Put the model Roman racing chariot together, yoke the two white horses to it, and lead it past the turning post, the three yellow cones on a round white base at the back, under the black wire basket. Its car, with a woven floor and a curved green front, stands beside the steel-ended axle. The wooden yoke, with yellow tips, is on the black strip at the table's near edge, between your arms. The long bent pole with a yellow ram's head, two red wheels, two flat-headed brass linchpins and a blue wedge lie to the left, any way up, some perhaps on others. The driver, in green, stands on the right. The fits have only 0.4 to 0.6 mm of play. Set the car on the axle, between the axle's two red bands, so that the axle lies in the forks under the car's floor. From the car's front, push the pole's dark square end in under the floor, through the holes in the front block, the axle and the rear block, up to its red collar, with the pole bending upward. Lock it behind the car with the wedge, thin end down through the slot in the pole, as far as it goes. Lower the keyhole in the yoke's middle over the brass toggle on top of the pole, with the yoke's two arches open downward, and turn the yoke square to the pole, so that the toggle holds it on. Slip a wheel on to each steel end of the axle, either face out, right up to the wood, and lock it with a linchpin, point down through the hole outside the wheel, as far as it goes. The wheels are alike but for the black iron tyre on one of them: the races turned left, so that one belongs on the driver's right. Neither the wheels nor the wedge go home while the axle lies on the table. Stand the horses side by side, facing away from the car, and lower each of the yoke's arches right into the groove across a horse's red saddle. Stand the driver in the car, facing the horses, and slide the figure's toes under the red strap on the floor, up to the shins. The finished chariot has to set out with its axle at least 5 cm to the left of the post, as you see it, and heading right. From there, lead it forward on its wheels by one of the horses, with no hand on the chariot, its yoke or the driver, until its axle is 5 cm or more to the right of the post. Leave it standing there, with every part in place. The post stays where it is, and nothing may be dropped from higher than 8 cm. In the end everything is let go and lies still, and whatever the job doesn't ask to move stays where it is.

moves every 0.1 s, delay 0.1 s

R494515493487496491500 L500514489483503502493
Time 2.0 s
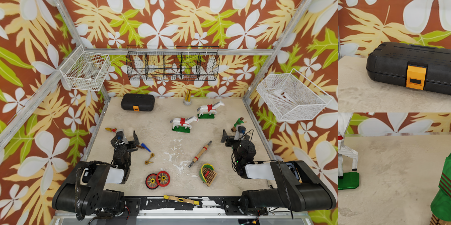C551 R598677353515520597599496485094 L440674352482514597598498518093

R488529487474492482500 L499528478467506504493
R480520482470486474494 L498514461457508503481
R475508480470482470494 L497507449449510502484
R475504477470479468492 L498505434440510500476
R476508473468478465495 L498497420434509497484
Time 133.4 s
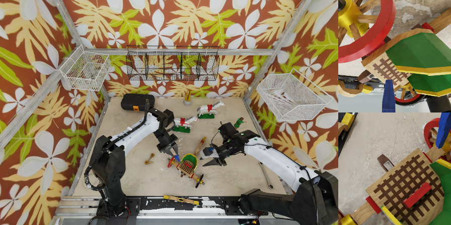C551 R542670304426565482478502598032 L513665310547574452582484555016

R498494496499499503500 L520495483476469539490
R499498497 L519499486482472535490
R500500498 L518501489486475531490
L509509495494485519490
L501514500500493508490
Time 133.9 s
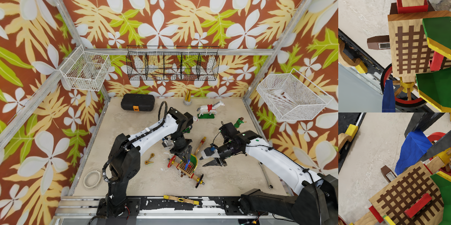C551 R541668303423562482477500597032 L525666303533577445561527574016

L492515500502498504490
L488514499502499503490
L491505501
L493498502503499500490
L495492504504499499490
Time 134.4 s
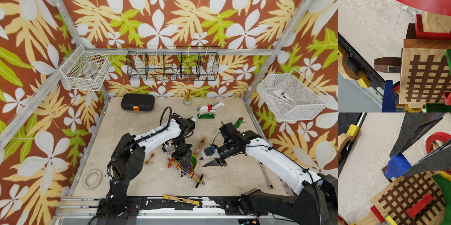C551 R541668303424562481477501597032 L524673301529577443557534575016

L494491503504499500490
L494491503503499500490
L493491503503499500490
L494492502
L494494502
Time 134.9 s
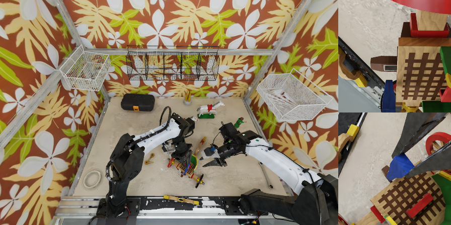C551 R541668303424562481477501597032 L524672301530578445557531576016

L496497500
L497500499
L498501499
hold
hold
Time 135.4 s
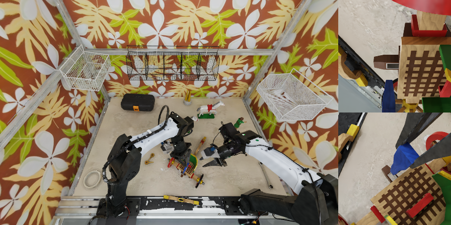C551 R541668303424562481477501597032 L523671302530579446557530576016

hold
hold
L500503501500500499490
L499504502500500498490
L500506502
L503506502501500497490
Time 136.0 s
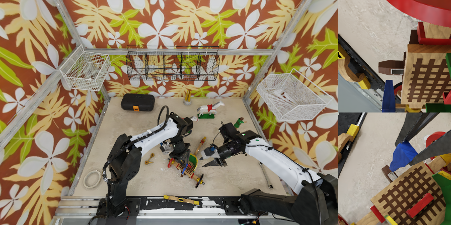C551 R541668303424562481477501597032 L522672301529578445556533576016

L504504502502501497490
L505503503501501497490
L505501503501501497490
L505501503501501497490
L505501503501501497490
L505501503501501497490
L505501503501501497490
L505501503501501497490
L504501502501501497490
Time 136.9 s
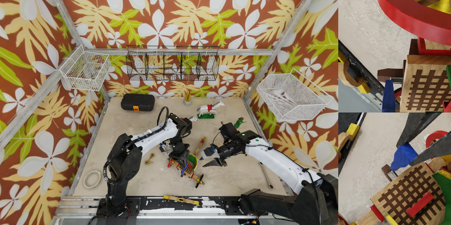C551 R542668303424562481477501597032 L521674302529578445556533576016

L504501502
L503501501
L502500500
hold
hold
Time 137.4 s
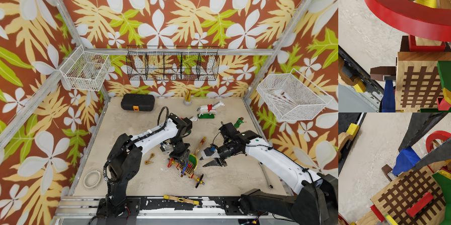C551 R542668303424562481477501597032 L522674302531578446557530576016

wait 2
L502501499
L503501497
L503501497
L502501498
L501504498
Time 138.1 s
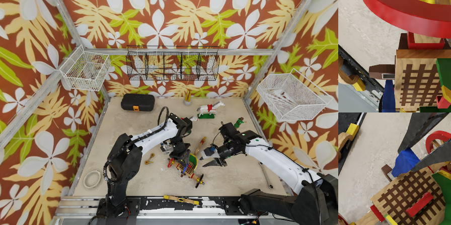C551 R541668303424562481477501597032 L523674302532578446557530576016

L501506498500500500490
L501508497
L500510496
L499509496
L498508496500500501490
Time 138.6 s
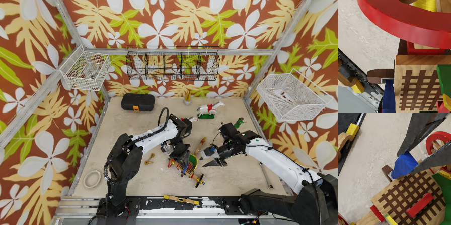C551 R541668303424562481477501597032 L523675302532577445557530576016

L499505497
L499503497
L500502498
L500501498
L500501498
L499501498
L499501498
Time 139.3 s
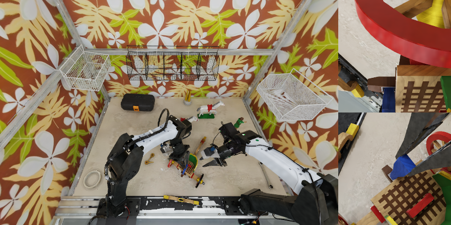C551 R541668303424562481477501597032 L522677302532577445557531576016

L499500498
L500499498
L499498499
L499498499
L499498499
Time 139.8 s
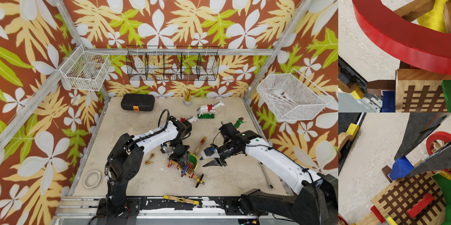C551 R541668303424562481477501597032 L522678301532577445557531576016

L499498499
L500502500
L501506500502499499490
L501506501
L501507501
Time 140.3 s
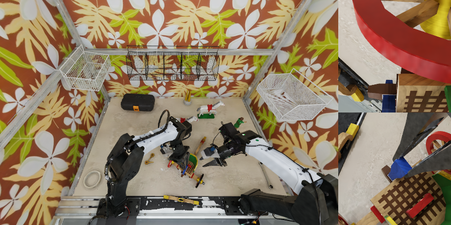C551 R541668303424562481477501597032 L522679301531578445557531576016

L502506502
L502506502
L500506501501500499490
L499506500
L499504501
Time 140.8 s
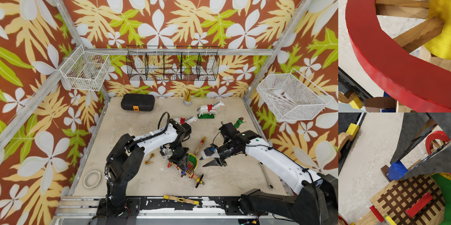C551 R541668303424562481477501597032 L522681300531578446556531577016

L500504501
L500504501
L500504501
L500504501
L500504501
L500504501
L500504501
L500504502
L500504502
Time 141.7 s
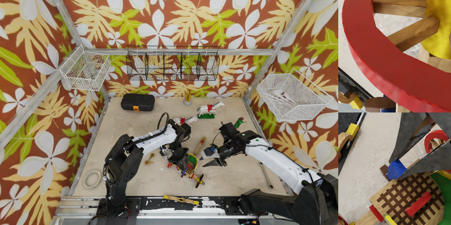C551 R541668303424562481477501597032 L522681300532578446556530577016

L500504502
L500504502
L500503502
L500503502500501501517
L500503502500501501517
L500503501500501501515
hold
L500495498
L499495498
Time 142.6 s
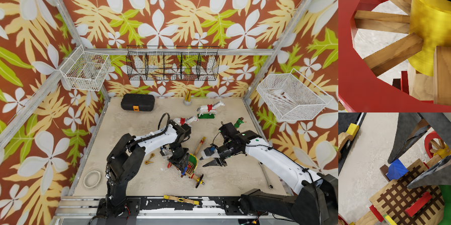C551 R541668303424562481477501597032 L522684300531578447556530577032

L490484502498501501500
L482474505497502502500
L480467512501505498500
L479467519504508494500
L477480517513519485500
L476492514521529477500
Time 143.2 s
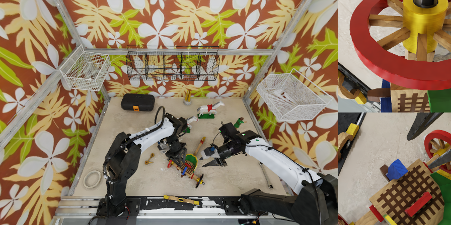C551 R541668303424562481477501597032 L517676306532578447561526575032

L472501508526535474500
L471503506528536473500
L472504508530537473500
L473505510531537473500
L473506511532538474500
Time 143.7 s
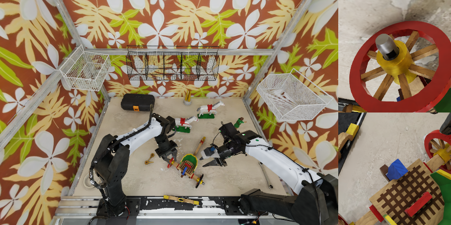C551 R541668303424562481477501597032 L505678308535581453587490548032

L472506511533538476500
L472506511534539477500
L471506511534539478500
L471507511535539480505
L471508511536540481505
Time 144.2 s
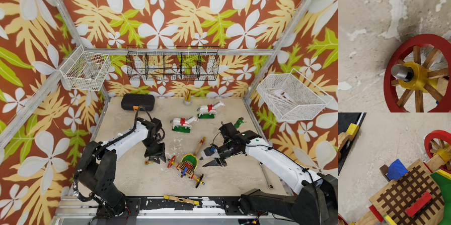C551 R541668303424562481477501597032 L492682310540584463590457500033

L470508511537540483500
L470507513537541485500
L469508513538541487500
L469508513538541489500
L468509512538541491500
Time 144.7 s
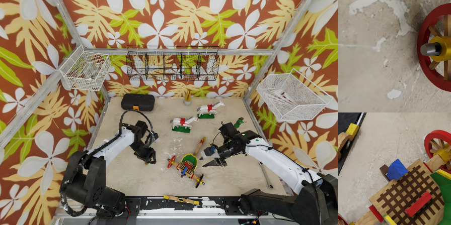C551 R541668303424562481477501597032 L479686312543587476569451447037

L468509513539542492500
L467509513539542495500
L467509513539543497500
L468508513538542500505
L468508513537541502505
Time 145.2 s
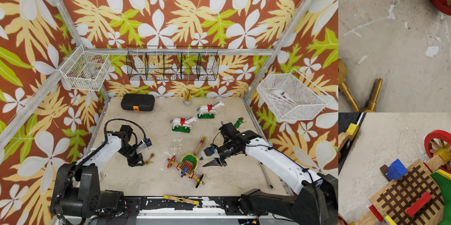C551 R541668303424562481477501597032 L465691314543590491532475409038

L476506510526528502500
L484503507517515501500
L493500506510507500500
L498499504507504500500
L500498505506502500500
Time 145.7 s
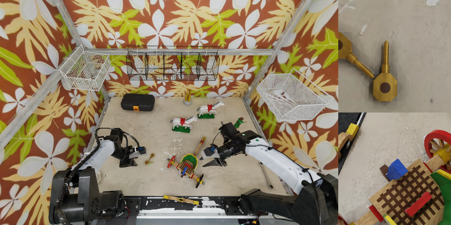C551 R541668303424562481477501597032 L457693315541591499508496400041

L500498504505501499500
L501498504505501499500
L501498504504501499500
L501498504504500499500
L501498503
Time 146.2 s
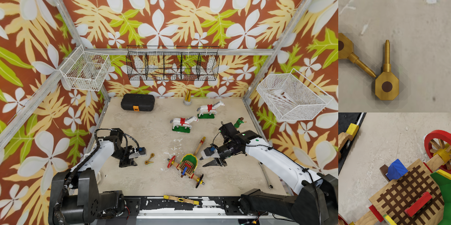C551 R541668303424562481477501597032 L456693316541591502506499400041

L501499502
hold
hold
hold
hold
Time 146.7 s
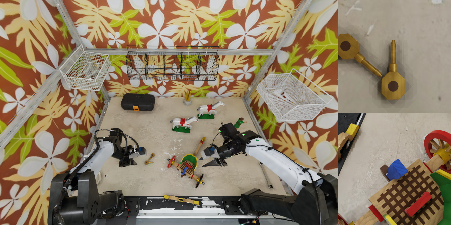C551 R541668303424562481477501597032 L456693317541591504507501400041

hold
hold
hold
hold
L508498500501502490500
L516496502502503481500
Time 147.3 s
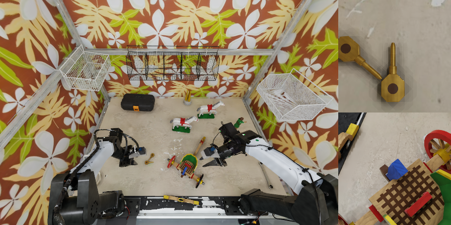C551 R541668303424562481477501597032 L457693317543590504507501400041

L520497503503504475500
L521497503504504473500
L520497503505503473500
L518496504506502474500
L517497505507501475500
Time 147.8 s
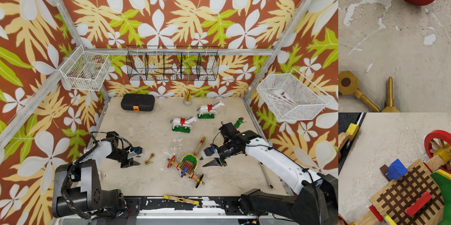C551 R541668303424562481477501597032 L462693317566575504506500400041

L515498506507500477500
L513504505506499483500
L511508505504499489500
L510512504502500494500
L509514505501500498500
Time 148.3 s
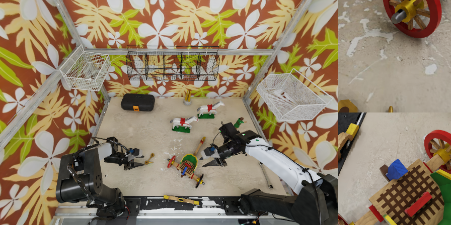C551 R541668303424562481477501597032 L466695317581559508508502400041

L509515504
L509514503
L508512500497500499500
L508510497496500499500
L506507497496500499500
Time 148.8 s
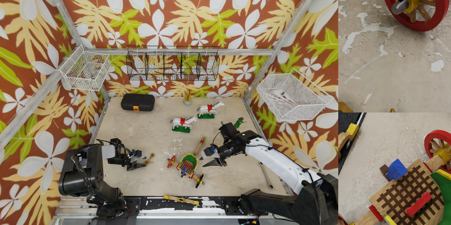C551 R541668303424562481477501597032 L469701317581558508507503400041

L505504497496500499500
L503502499497500499500
L503501499497500499500
L503501499497500499500
L503501498497500499500
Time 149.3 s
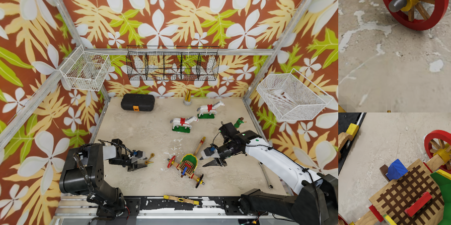C551 R541668303424562481477501597032 L469702317581558507507502400041

L502501499498500499460
L501501500499500500460
L500501500499500500482
L500501500499500501482
L499501500500500501482
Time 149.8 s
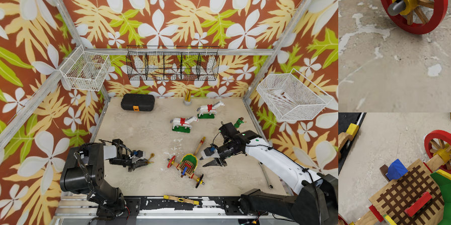C551 R541668303424562481477501597032 L470702316582557506507500400019

hold
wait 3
R491501511 L500488495496499500490
R483502522501501500500 L502476490491499499490
R470504536 L503466491485496500490
R462506543 L504461495481493500490
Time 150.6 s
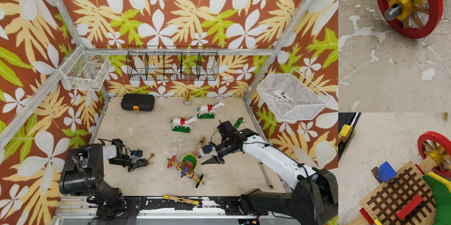C551 R539669307424562481477501597032 L470699315582557504508496400019

R460506544 L509470498470487502490
R462507542 L513481498460483504490
R473505529 L515488499455481506490
R483503518500501500500 L514490500454479508490
R492502508 L513491500454477510490
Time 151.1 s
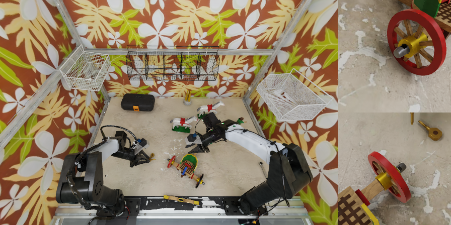C551 R526672322424562481477501597032 L475689316579562494522463410019

R495501504 L514492499454476511490
R497501501 L514491499455476513490
R497501500 L513491500456475514490
R497501500 L513491501458474516490
R497501500 L513490500459474518490
